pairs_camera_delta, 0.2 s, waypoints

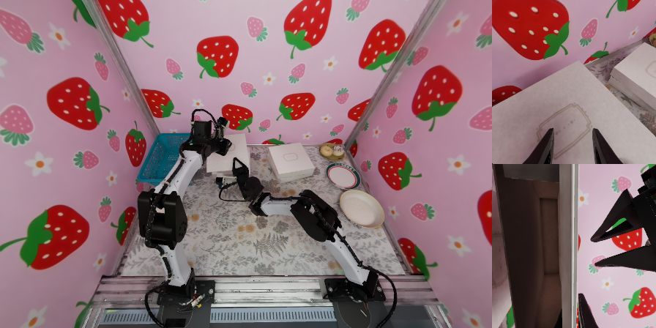R -47 -15 810, -34 -83 44, -1 -47 -88, 8. L -91 -98 808, 41 -22 89, 87 38 -31, 39. Camera 798, 0 -64 -77

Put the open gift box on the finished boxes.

R: position x=-1 y=+2 z=+6 rotation rx=+0.1 ry=+1.2 rz=-0.2 grip=-6 | L: position x=+0 y=+1 z=+0 rotation rx=-0.2 ry=+0.3 rz=+0.5 grip=-1
